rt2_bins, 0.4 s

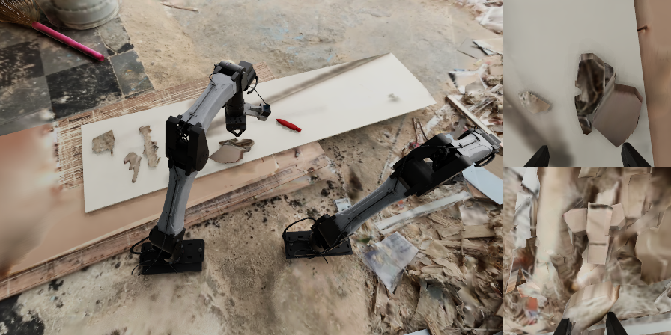R 176 -650 28, 0 -2 -100, -14 -99 2, 30. L 401 7 108, 1 0 -100, -100 0 -1, 61. Camera -180 -20 891, 47 -2 -88, -6 -100 -1

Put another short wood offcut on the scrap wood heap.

0 127 127 117 128 128 127 126 128 128 128 128 128 128 92
